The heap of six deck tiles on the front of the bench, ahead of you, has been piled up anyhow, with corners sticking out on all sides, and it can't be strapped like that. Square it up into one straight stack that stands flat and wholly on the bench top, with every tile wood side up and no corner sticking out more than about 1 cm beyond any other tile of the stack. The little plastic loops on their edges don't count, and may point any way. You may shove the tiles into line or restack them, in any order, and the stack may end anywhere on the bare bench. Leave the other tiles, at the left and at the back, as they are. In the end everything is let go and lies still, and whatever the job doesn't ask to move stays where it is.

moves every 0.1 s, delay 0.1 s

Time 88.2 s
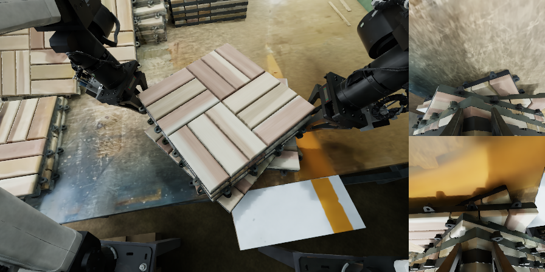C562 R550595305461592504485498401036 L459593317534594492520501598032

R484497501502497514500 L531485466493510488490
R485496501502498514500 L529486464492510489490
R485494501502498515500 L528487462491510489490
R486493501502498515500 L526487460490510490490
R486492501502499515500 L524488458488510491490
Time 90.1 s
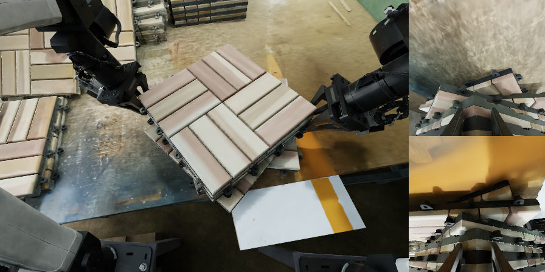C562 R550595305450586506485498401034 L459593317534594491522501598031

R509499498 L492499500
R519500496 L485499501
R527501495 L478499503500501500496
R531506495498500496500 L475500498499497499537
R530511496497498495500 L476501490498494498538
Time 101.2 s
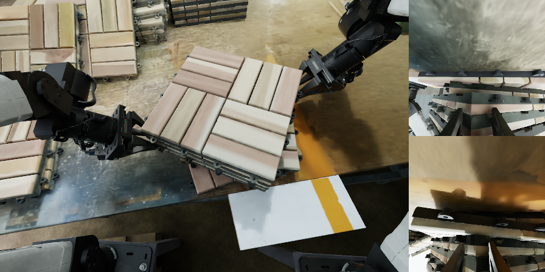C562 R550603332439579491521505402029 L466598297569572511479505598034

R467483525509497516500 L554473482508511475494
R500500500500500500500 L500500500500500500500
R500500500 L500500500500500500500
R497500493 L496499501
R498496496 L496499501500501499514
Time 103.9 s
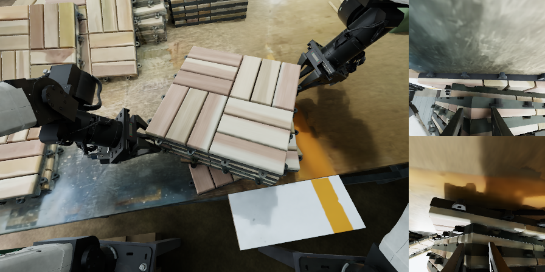C562 R551599334444582491525507403029 L468599295567574511477507597032

R486506503498499505500 L518493495503504492500
R486506505499499505500 L521492494503504491500
R486505508499499505500 L524491493503505491500
R487505511500499505500 L528489491504506490500
R487505515501499505500 L531488489504507489500
R487506518502500505500 L534486488505507489500
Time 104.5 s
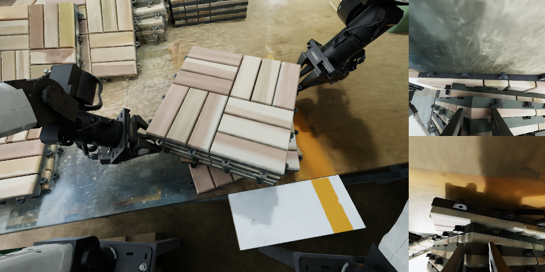C562 R551599335445583491525506403029 L469599295566574511477507597032

R486507519502500506500 L537485488505508488500
R486508518503500506500 L536485489505508487500
R485509516502499506500 L535485490505508487500
R484510515502499506500 L534485491505509487500
R484511515502499506500 L535485492506509487500
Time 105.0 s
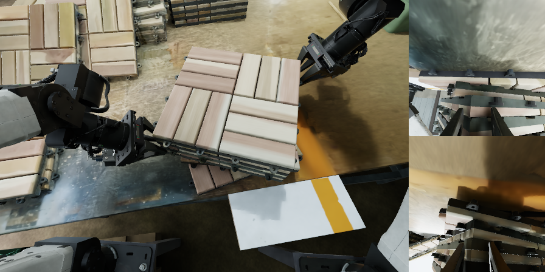C562 R552598339447585494526509404029 L472598293566575510477506597032

R484511515502499506500 L535484493506509487500
R483512515502499506500 L535484493507509486500
R483512515502499506500 L535483494507510486500
R483513514502499506500 L536483495508510486500
R482513515502499506500 L536482496508510486500
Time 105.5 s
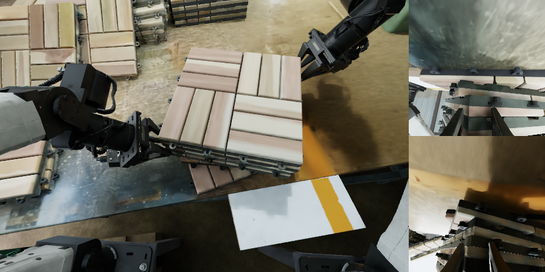C562 R553597342449586496526511404029 L475598292565575509479507597032

R482514515502499506500 L537482496509510486500
R482514516502499506500 L538481497510510485500
R481515515502499506500 L538480498510510485500
R481516515502499506500 L538480498510510485500
R480516515502499506500 L538479499511510485500
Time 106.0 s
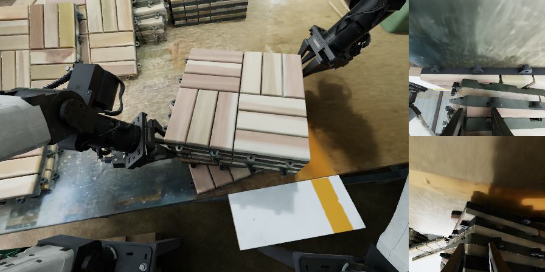C562 R554597344450587499526514404029 L478599291565576508479507598032

R480516514501499506500 L537479500511510484500
R479517512501498506500 L534479501511510484500
R479517510500498507500 L532478502511510484500
R479517509500498507500 L531478502511510484500
R479517509500498507500 L531478502511510484500
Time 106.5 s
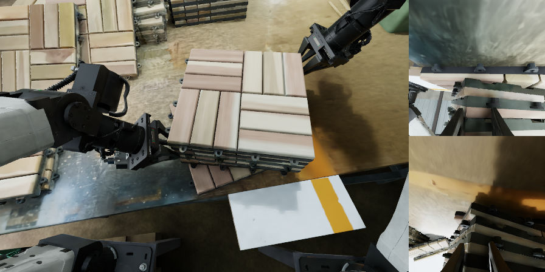C562 R554596345451587501525515404029 L479599291565576508480507598032

R479517509500498507500 L531478502511510484500
R479517509500498507500 L531478502511510484500
R479517509500498507500 L531478502511510484500
R486511508500498505500 L520483500508508488500
R493506506500499504500 L510488498506506492500
R499500504500499502500 L499493496503504495500
R506495503501500501500 L489498495500501499500
R508498506501500501511 L489497492500501499507
R511504508500500501511 L489498491500501500507
R515509512505496503506 L487492491508505500500
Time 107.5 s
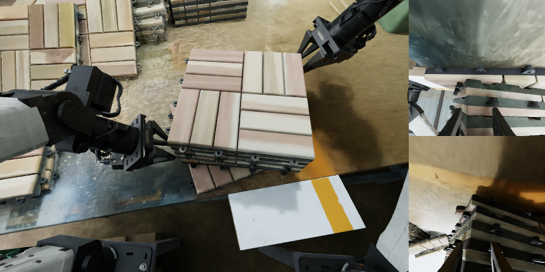C562 R554590345450587502525516405039 L476599290566575507481508598039

R520519514509493506500 L483486491515509500500
R523526512511491508500 L482485492521512499500
R523527513514489509500 L483488492523515499500
R518526514518488509482 L487494492523516499482
R515521516521487509482 L490497492523517499482
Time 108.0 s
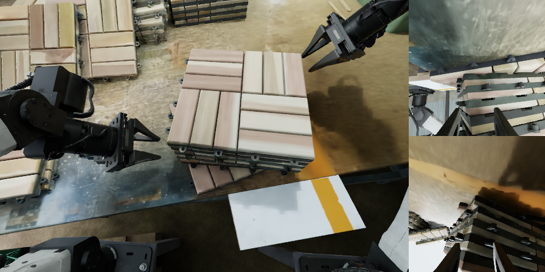C562 R560591346442581504531527409031 L468593290568572517490486599030

R513518514523487509475 L494499493524517499475
R513509515526487509484 L496499496525517499484
R512507512527488508494 L498500498526516498494
R511502511529488508500 L499500501527516498500
R509499510530488508500 L501500503528516498500
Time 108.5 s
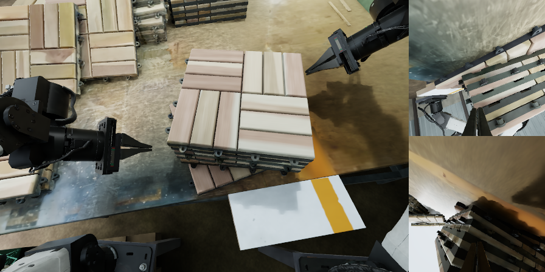C562 R562597344430571507537544419002 L465593289573565522506462592002

R509497511530488508500 L502500507529516498500
R509498510530488508500 L503502508529515498500
R508500507529488508500 L503504509529515497500
R506503505528489509500 L504506509530514497500
R505505504528489509500 L505506510530514497500
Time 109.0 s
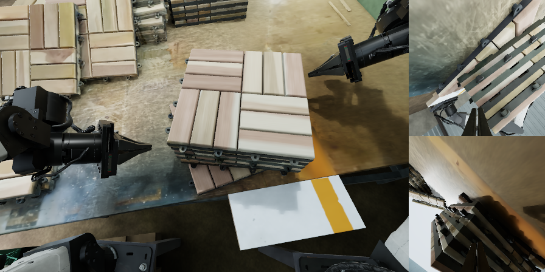C562 R562596343421559512540567437002 L465593291579555526518438576002

R502509504527489509500 L507508509531514497500
R501513503527489510500 L508509510531514497500
R496520501524489511500 L511515509531514496500
R493528499520490512500 L513517509530513496500
R495531499514493510500 L511513507525510497500
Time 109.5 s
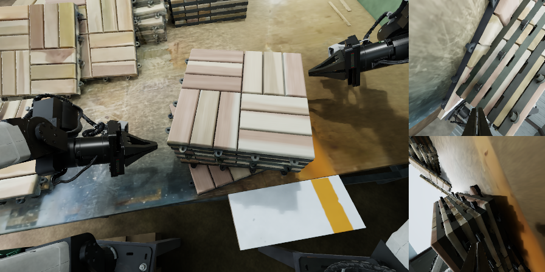C562 R560595343413546515539585464002 L467600293586543528523419554002

R494531499510494509500 L512508506522508498500
R493527500509496507500 L513505505520507498500
R492525501507497507500 L514507502517507498500
R493524501506498506500 L512507501514506498500
R493525502506498506500 L511505502512505499500
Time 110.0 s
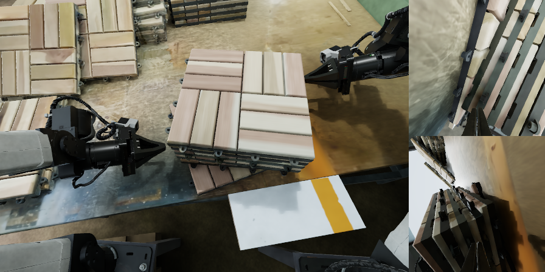C562 R558598342409539514534590474002 L471604295589537528525411538002

R492527501505497505500 L511505502512504499500
R492528501505497505500 L511505500510504498500
R493528501504498505500 L510506499509503498500
R495524501503499505500 L508502500508502498500
R497522501502500504500 L506500499507502498500
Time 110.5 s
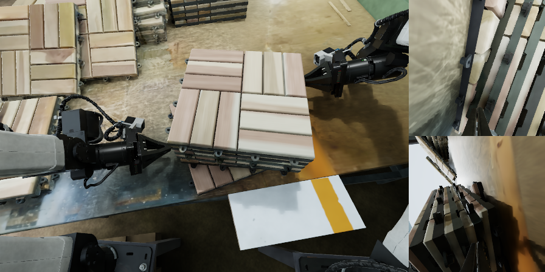C562 R555600342407536513533592479002 L473606295590534528526408531002

R499521501502500504500 L505498499505502499500
R499522500501500503500 L504499498504502499500
R499522500501500503500 L504499498503502499500
R499522500 L504499498503502499500
R500520500 L504499498503501499500
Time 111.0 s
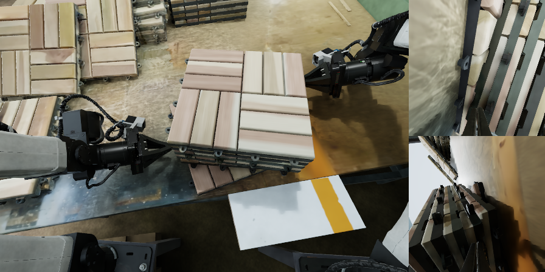C562 R555602341407534512530593479002 L474606296590533528525407528002

R501513502 L503500498
R501504503
R501499503
R501498502
R501498501
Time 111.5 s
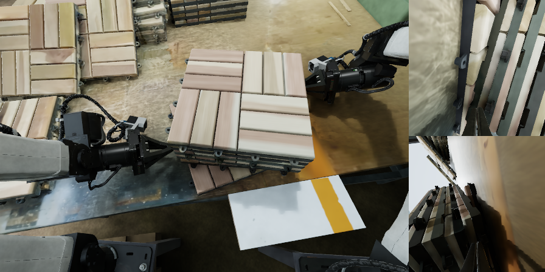C562 R554606342406532513529593480002 L474606295591532528525407526002

R501498500
R501498500
R501498500
R501498500
R501498500
R501498500
R501498500
R500498500
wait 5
R498499503501499499500 L507502498502502502500
R496499507502498498500 L514504497503504504500
R493499507503497498500 L515504498504504505500
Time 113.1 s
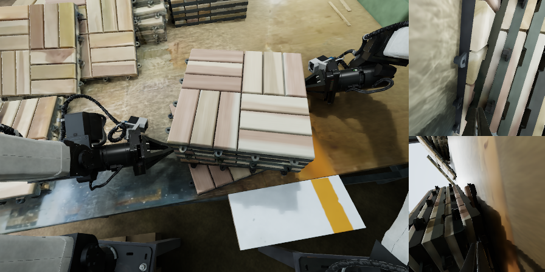C562 R555606342406532513530594481002 L477606293592532524525407526002

R491500506503497498500 L509503504505502505500
R487504502500497499500 L502502506504500504500
R487505500499497501500 L502501504503500502500
R483504500498496501500 L503500501502501501500
R479503499498496502500 L504500499501502500500
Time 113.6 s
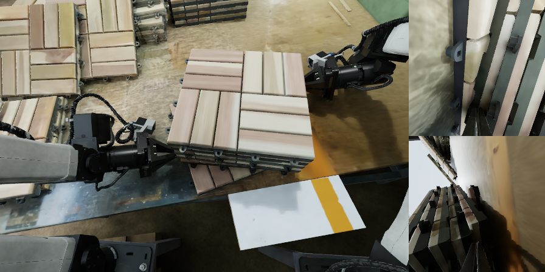C562 R554604343406533513530594483002 L479607293592532523527407524002

R472500498497495504500 L507498495500503499500
R465498497497494505500 L509497492499505497500
R463497497496494506500 L509496491499505497500
R461496497496493506500 L510495489499506497500
R458496499496493506505 L511494485500507497500
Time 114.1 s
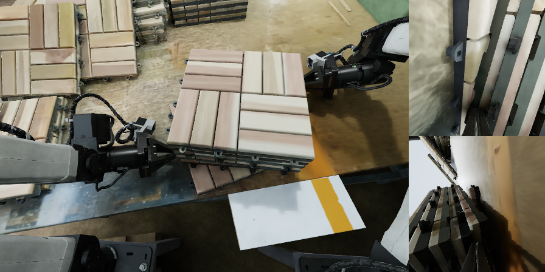C562 R553604343406532513530594484002 L479607293592532523527407524002

R455498502494493505505 L512493481502508497500
R450498505493493505500 L514492476504509498500
R446500507493492505500 L515491472505510497500
R442501508493492506500 L516491471504511496500
R440503507493491506500 L516491472503512495500
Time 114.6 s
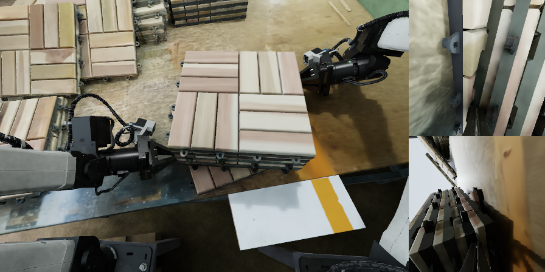C562 R549603346407535511533593484003 L480607289591535523531407519001

R440506504492492507500 L516492474503513495500
R444508500490493506500 L516491475503513494500
R453509496489494506500 L515490478503512494500
R455510495489493505500 L516490478502512493500
R456511494490493504500 L516490478502512493500
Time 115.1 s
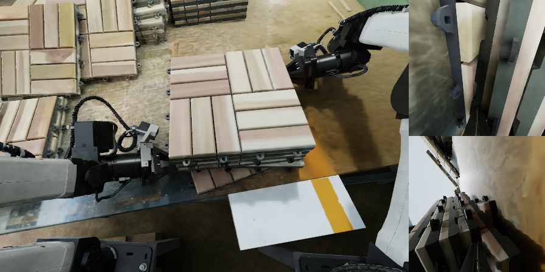C562 R541602350406533508531594485003 L482607286591537520534407514001

R456512494490493504500 L515490479502511493500
R458513492490493504500 L515490479502511493500
R458513492490493503500 L515490480502511493505
R458514492490493503500 L515490480502511493505
R458514492490493503500 L515490480502511493500
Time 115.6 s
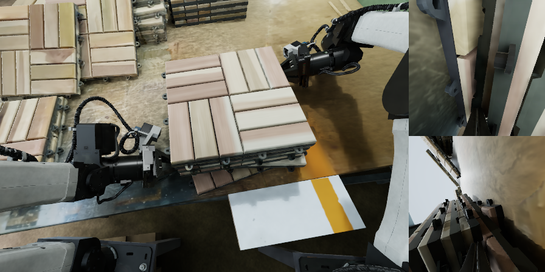C562 R537601351406532506531594483003 L483608284591536518535407511001

R460515492491493503500 L514489481502511493500
R464515491491493503500 L513489484501510493500
R466515490492494503500 L512489484501510493500
R467515489492494502500 L512489484501509492500
R468515489492494502500 L511489486500509492500
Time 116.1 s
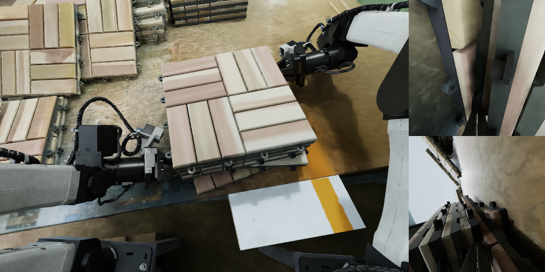C562 R535601352405532505530594482003 L484608283592536517535407510001

R468515489492494502500 L511489486500509492500
R468515489493494502500 L511489486500509493500
R468515489493494502500 L511489486500509493500
R482510493495496501500 L509491491501506494500
R496505497498499500500 L508493496501504496500
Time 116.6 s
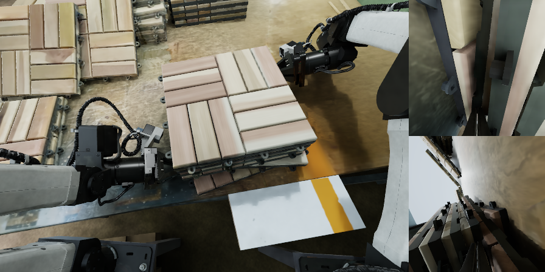C562 R535601352405532505530594482003 L484608283592536517535407509001

R503502499500500500500 L507494499501503498500
R516501497502500498500 L506495502502502499500
R530499496503500497500 L505496505503501500500
R540497494504500496500 L505496508503500501500
R533502496502500497500 L505496508504500501500
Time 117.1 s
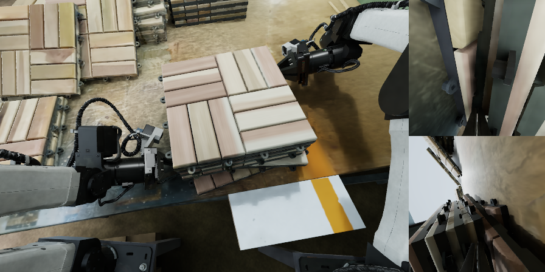C562 R540597352406532507531594487003 L484608283591536518535407511001

R530513491499500497500 L505496508505500501500
R522521489498499497500 L505496508506501501500
R520522489498498496500 L505496508506501501500
R517519492499498497500 L505496508506501502500
R514522493499499497511 L505496508507501502500
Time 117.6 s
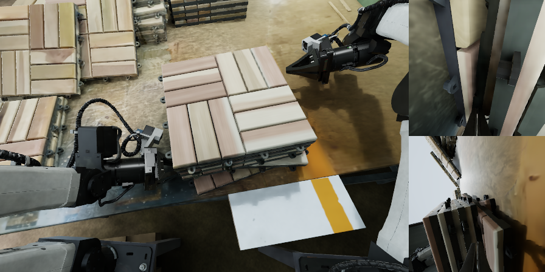C562 R550598351407534510534594490003 L484608283591536518534407514001

R510523494498499498511 L505496508507502502500
R506525493497499498506 L505496508507502502500
R504526494497499498500 L505496508507502502500
R503526494497499499500 L505496508507502502500
R501523496 L505496508507502501500
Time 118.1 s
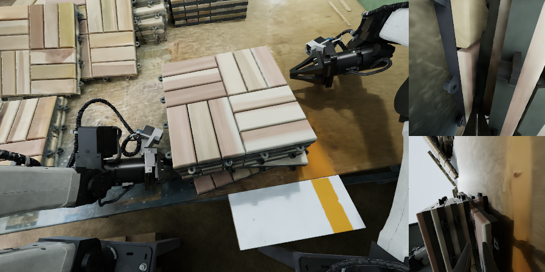C562 R552601349407535510534593490013 L484608283591536518534407514001

R499522497 L505496508507502502500
R497522497 L505496508507502502500
R498518499 L505496508507502502500
R500512500 L505496508507502502500
R501509501 L505496508507502501500
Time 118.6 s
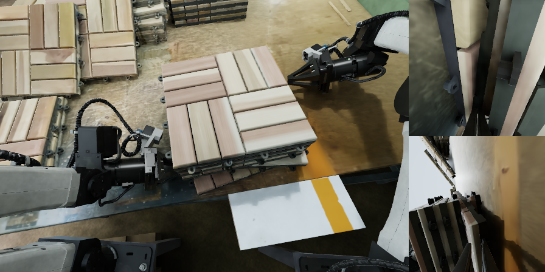C562 R552605348407535510534593490013 L484608283591536518534407514001

R501509500 L505496508507502502500
R501508500 L505496508507502502500
R501508499 L505496508507502502500
R500508499 L505496508507502502500
R500508499 L505496508507502502500
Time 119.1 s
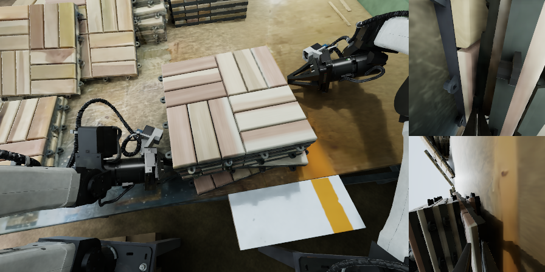C562 R552605349407535510535593491013 L484608283591536518534407514001

R500506499 L505496508507502502500
R500505499 L505496508507502502500
R500504499 L505496508507502502500
R500503499 L505496508507502502500
R500503499 L505496508507502501500
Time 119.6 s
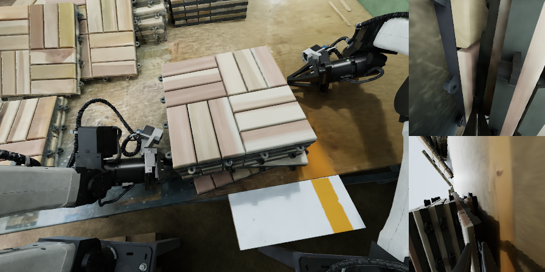C562 R552606348407536510536593490013 L484608283591536518534407514001

R500503499 L505496508507502501500
R500502500 L505496508507502502500
R500502500 L505496508507502502500
L505496508507502502500
L505496508507502501500
R500497500 L505496508507502501500
R500497500 L505496508507502502500
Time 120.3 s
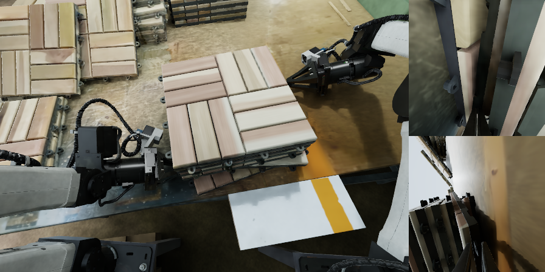C562 R552608348407536509535593489013 L484608283591536518534407514001

R500497500 L505496508507502502500
R500497500 L505496508507502502500
R500497500 L505496508507502502500
R500497500 L505496508507502502500
R500497500 L505496508507502502500
R497497500500499499500 L505496508507502502500
R493497499500498499500 L505496508507502502500
R490497500500498500500 L505496508507502501500
R486496500 L505496508507502502500
R486496500500498501500 L505496508507502502500
R489496500 L505496508507502501500
R489496500 L505496508507502501500
R488495500500498501500 L505496508507502502500
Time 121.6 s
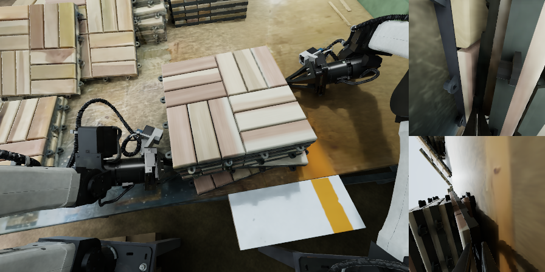C562 R551608348407537508536593489013 L484608283591536518534407514001

R483495499500497502500 L505496508507502502500
R478494498500496503500 L505496508507502501500
R471492497499495504500 L505496508507502501500
R465491496498494505500 L505496508507502502500
R464491496498494505500 L505496508507502502500
R460490495498493506500 L505496508507502501500
R456490494497493507500 L505496508507502501500
R453489494497492507500 L505496508507502502500
R452489493497492507500 L505496508507502502500
R449488493497492508500 L505496508507502502500
R446488493496492508500 L505496508507502501500
R444488493496491508500 L505496508507502501500
R443488493496491509500 L505496508507502502500
R441488494496491509500 L505496508507502502500
R441488494496491509500 L505496508507502501500
R442488493496491509500 L505496508507502501500
R443489492496491509500 L505496508507502501500
R444489491495491509500 L505496508507502501500
R444489491495491509500 L505496508507502501500
R444489491495491509500 L505496508507502501500
R444489491495491509500 L505496508507502501500
R444489491495491509500 L505496508507502501500
R442490492495491509500 L505496508507502501500
R439489493495491509500 L504496508507502501500
R437490493495491509500 L504496508507502501500
R435490494495491509500 L505496508507502501500
R434490493495490509500 L505496508507502501500
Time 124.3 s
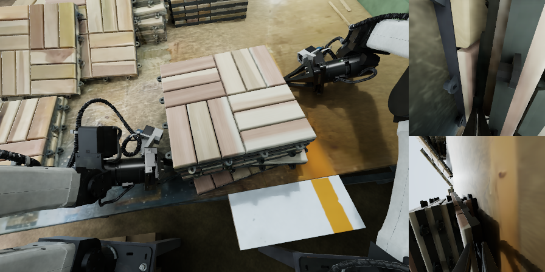C562 R549607349407536508535593489013 L484608283591536518534407514002

R433491493495490509500 L504496508507502501500
R500500500500500500500 L504496508507501501500
R500500500500500500500 L504496508507501501500
R496500499 L504496508507501501500
R495500499 L504496508507502501500
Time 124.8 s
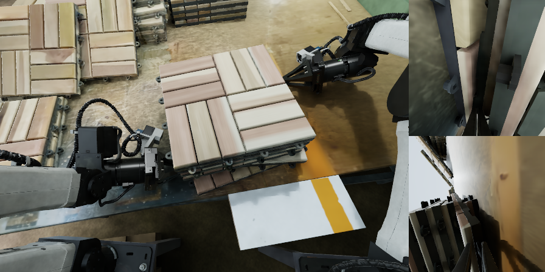C562 R549607349407536508535593488013 L484608283591536518534407514002

R495500499 L497497503503501501500
R495500499 L489498498500501501500
R495500499 L475493498
R495500499 L464487500
R496500499 L471486498
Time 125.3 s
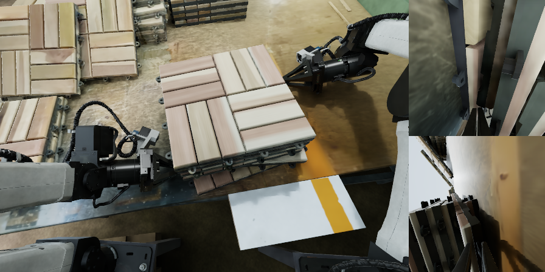C562 R549607349407536508535593488013 L477607285590538521536407513002

R496500499 L482488502500505500500
R496500499 L489490507496506500500
R496500499 L486487524497505501500
R496500499 L487489523498503501500
R496500499 L487491523497503502500
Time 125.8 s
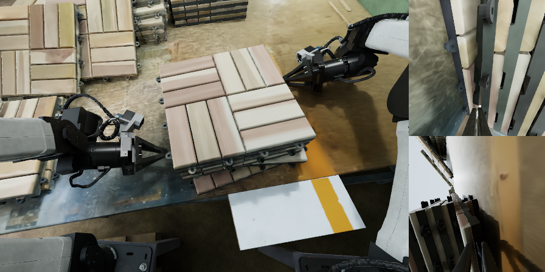C562 R549607349407536508535593488013 L470602294591538518538408507002

R497500500 L487493523495503503500
R497500500 L484491532496503504500
R497500500 L485494524496502505500
R497500500 L486496522495502505500
R497500500 L486497523493502506500
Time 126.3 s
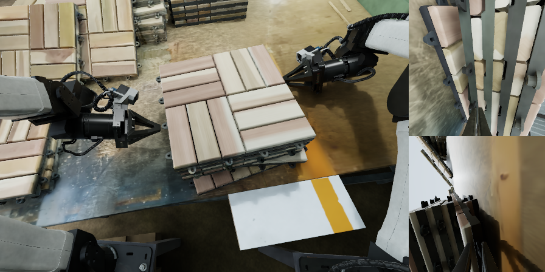C562 R549607349407536508535593489013 L467597306590540516540408504002

R497500500 L483496532494503506500
R497500500 L486498522495502505500
R497500500 L487498521494502505500
R497500500 L487499522492502506500
R497500500 L485497532493503506500
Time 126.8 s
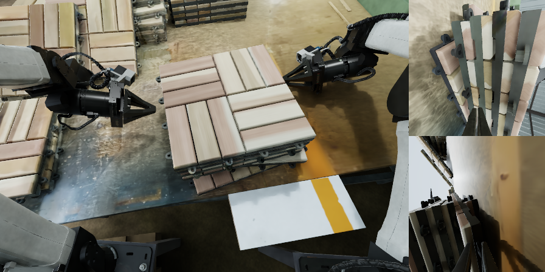C562 R549607349407536508535593489013 L463594319589544514544410503002

R497500500 L486496535494503507500
R497500500 L488497532493504506500
R497500500 L490499527492504506500
R497500500 L494501527492504506500
R497500500 L499502527491504507500
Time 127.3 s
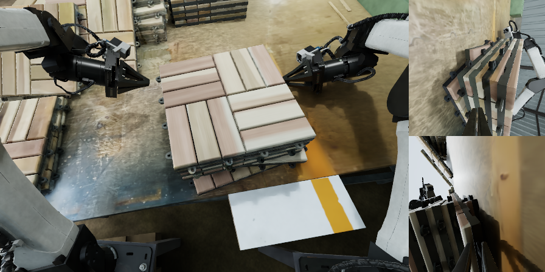C562 R549607349407536508535593489013 L457590338587548514549413499002

R497500499 L501504521491504506500
R497500500 L509507520490504506500
R497500500 L514511520487503506500
R497500500 L512513514488502505500
R497500500 L518520510487502505508
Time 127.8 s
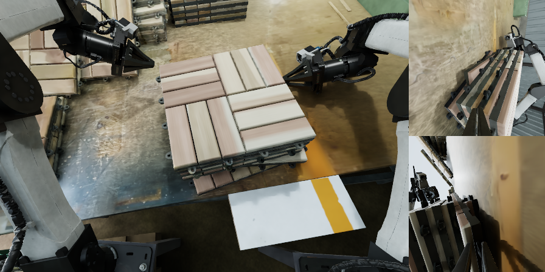C562 R549607349407536508535593489013 L462588352585552509553415495002

R497500500 L522525507486502505508
R497500500 L519525509488502505500
R497500500 L524530505488502505500
R497500500 L525533501487502505500
R497500500 L523534502488501505500
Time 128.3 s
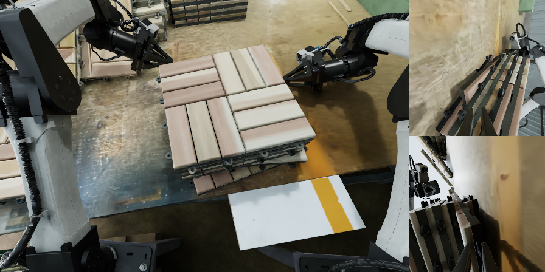C562 R549607349407536508535593489013 L473594355584554501554416500009

R497500500 L521533501490501505500
R497500500 L517531498492501504500
R497500500 L512527499494500504500
R497500500 L508527499495500504500
R497500500 L506528498494500504500
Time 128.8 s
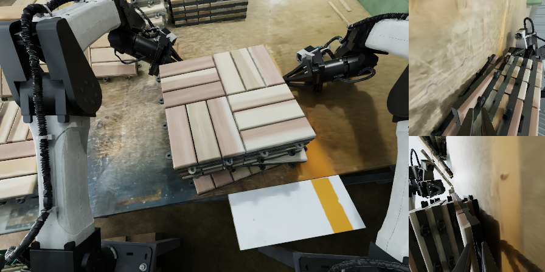C562 R549607349407536508535593489013 L482599355584554495554416503009

R497500500 L504528498494500504500
R497500500 L503528498494500504500
R497500500 L503527497495500504500
R497500500 L503526497495500504500
R497500500 L504526497495500504500
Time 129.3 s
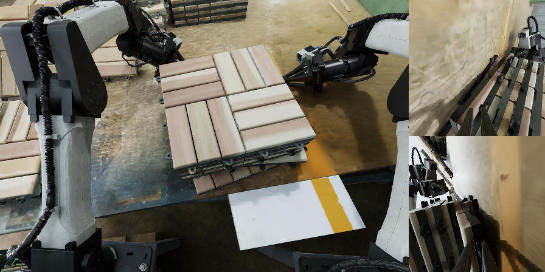C562 R549607349407536508535593489013 L485603355584554493555416505009

R497500500 L502523498496500504500
R497500500 L499522498496500504500
R497500499 L497521498495500504500
R497500500 L496521498495500504500
R497500500 L496520498496500504500
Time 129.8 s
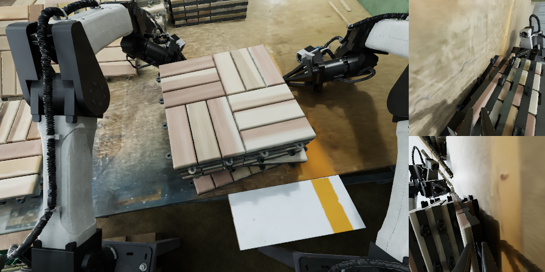C562 R549607349407536508535593489013 L486604354584554493555416505009

R497500500 L496517499496500504500
R497500500 L496513499497500503500
R497500500 L497507500498500503500
R497500500 L497502499
R497500500 L498498499
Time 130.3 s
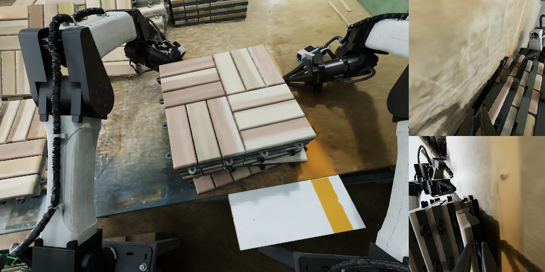C562 R549607349407536508535593489013 L486609354582557491557418507009

R497500500 L499498498
R497500500 L499499498
R497500500
R497500500
R497500500
